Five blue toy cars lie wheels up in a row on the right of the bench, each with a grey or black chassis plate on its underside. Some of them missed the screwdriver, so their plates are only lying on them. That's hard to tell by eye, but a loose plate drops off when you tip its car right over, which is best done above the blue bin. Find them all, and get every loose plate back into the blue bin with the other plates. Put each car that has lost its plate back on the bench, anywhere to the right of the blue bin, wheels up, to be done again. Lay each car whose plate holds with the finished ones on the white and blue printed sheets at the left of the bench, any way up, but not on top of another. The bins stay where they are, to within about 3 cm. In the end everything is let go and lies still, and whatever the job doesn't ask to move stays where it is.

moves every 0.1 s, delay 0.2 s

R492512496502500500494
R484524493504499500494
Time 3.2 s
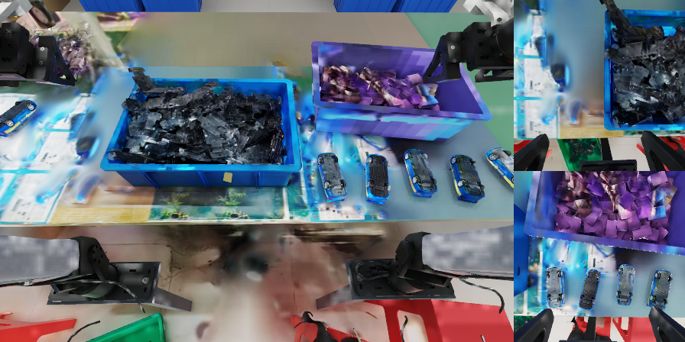C557 R590562341502588547600500496092 L406568339500589546600501499092

R484522492505500500500
R482516495509501500500
R483515499512502500500
R480522498511502500500
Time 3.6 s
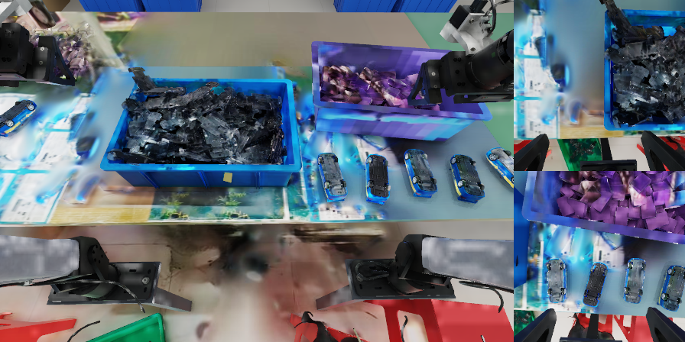C557 R585571337500590544600500500087 L406568339500589546600501499092

R480523498511503500500
R481522500512504500500
R482522501513504501500
R482522501513505501500
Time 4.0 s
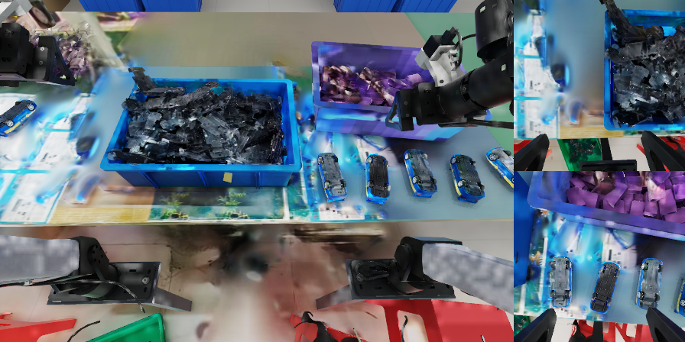C557 R578582333499587549600500503087 L406568339500589546600501499092

R481521501513505502500
R481520502513505502500
R482521502513506502500
R481521502513506502500
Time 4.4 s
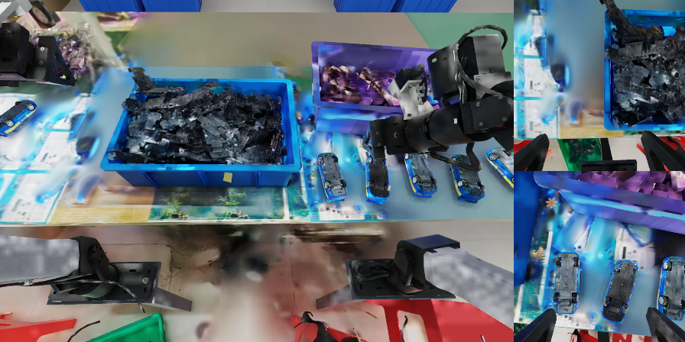C557 R570594328498584554600499505087 L406568339500589546600501499092

R482520502513506503500
R483518503513507503500
R485515504513508504500
R486511505513507504500
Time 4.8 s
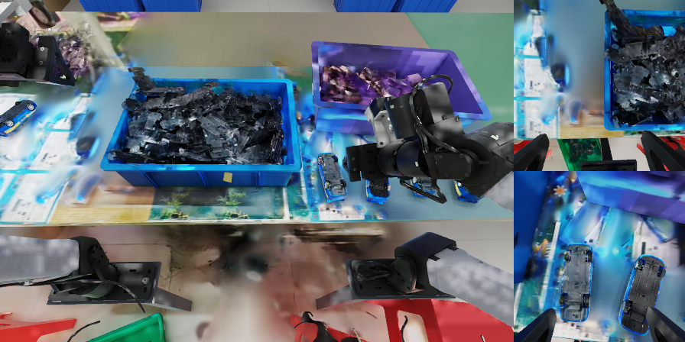C557 R563605325497581558600498507087 L406568339500589546600501499092

R490507506512508504500
R493501508511507504500
R495499508509507504500
R496499507508506504500
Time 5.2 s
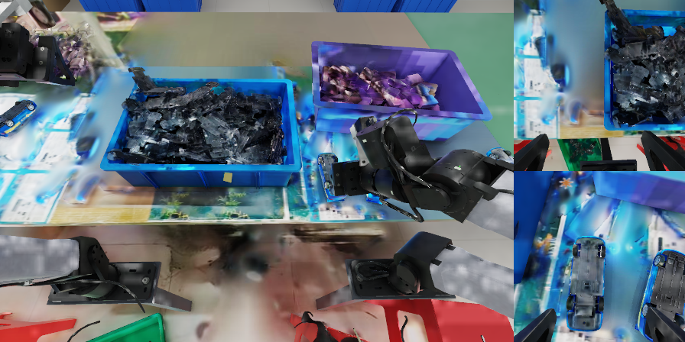C557 R558613323497578563600498507087 L406568339500589546600501499092

R496501505507505503500
R496502503506504502500
R496502503505504502500
R496502504505504502500
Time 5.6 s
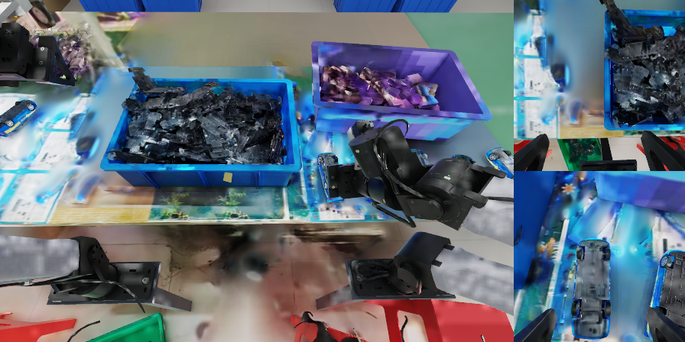C557 R556615322497575566600499505087 L406568339500589546600501499092

R497502504505504502500
R498501504505504502500
R500498504504504501500
R500496505504504501500
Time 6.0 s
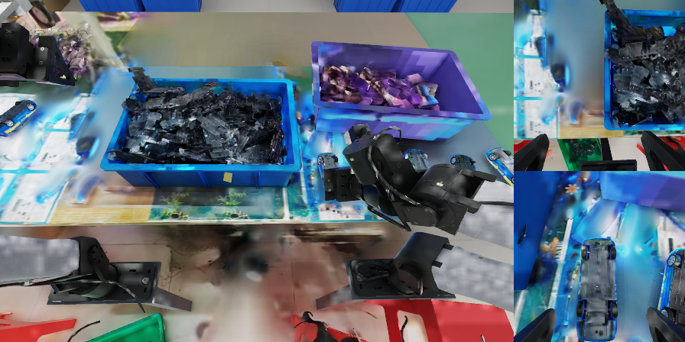C557 R554616322496574568600500505087 L406568339500589546600501499092

R501496505504504501500
R501496504504503501500
R501495504504503502500
R501496504503503501500
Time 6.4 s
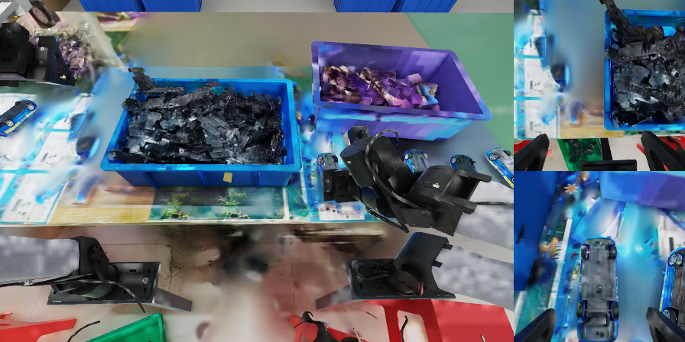C557 R554617322497573568600500504087 L406568339500589546600501499092

R501497504503503501500
R501498503503503501500
R501497504503503501500
R501497503503503501500
R501497503503503501500
R501497503503503501500
R501497503502502501500
R501497503502502501500
R501497503503502501500
R501498503502502501500
R501498503502502500500
R501498503502502500500
R501497503502502501500
R501497503503502501500
R501497503503502501500
R501498503502502500500
R501498503502502500500
R501498503502502500500
R499507508503503501500
R497516513503504501500
R496526518503504501500
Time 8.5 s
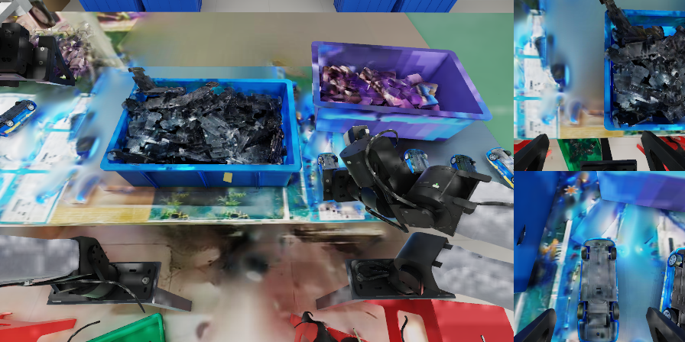C557 R554617322497573569600501504087 L406568339500589546600501499092

R495527522504504502500
R495519525506503504500
R492511525507501505500
R490502522508500505500
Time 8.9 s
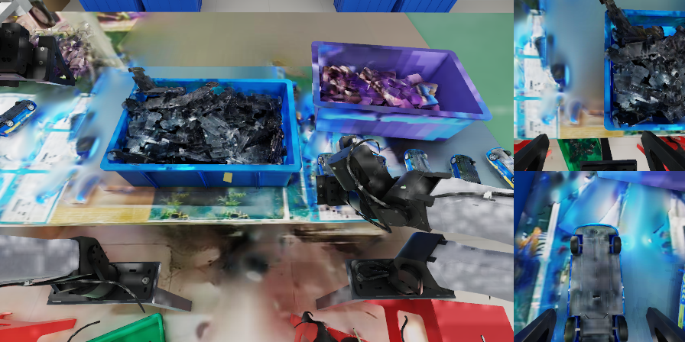C557 R554628324502576565600496501087 L406568339500589546600501499092

R491500518507499505500
R493498512505499504460
R496497509504499503460
R497496506503499502460
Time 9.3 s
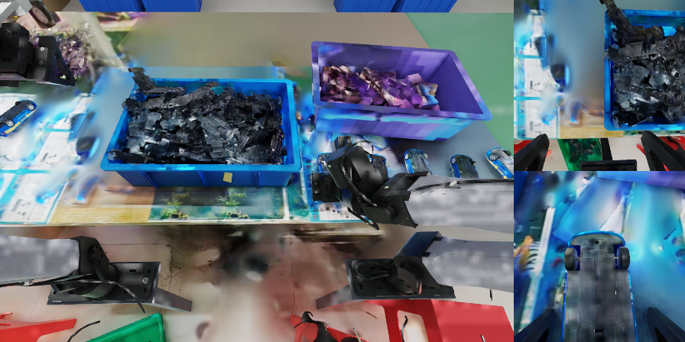C557 R553632329501574568600499499077 L406568339500589546600501499092

R498497504502499501460
R499498504502500501460
R499497504502500501460
R499484504
